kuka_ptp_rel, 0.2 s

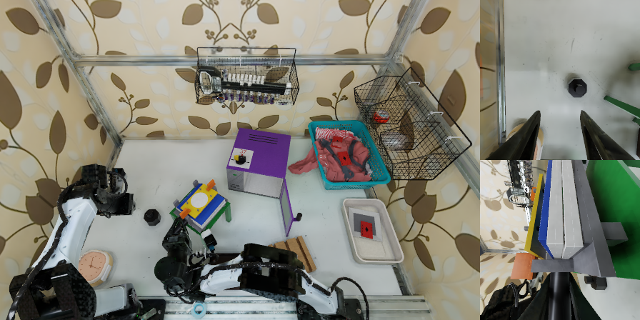R joints 82 129 76 50 78 87, 226 159 165, 100 8 -2, -1 -7 -100, 20. L joints 14 75 60 -54 6 11, 294 361 147, 38 0 -92, 2 -100 1, 55. Camera -123 -40 907, 63 1 -78, 0 -100 -1

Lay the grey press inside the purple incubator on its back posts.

R: PTP_REL {A1 -0.06, A2 -0.01, A3 0.01, A4 0.34, A5 -0.24, A6 -0.11}
R: GRIP(0.0)
L: GRIP(55.8)
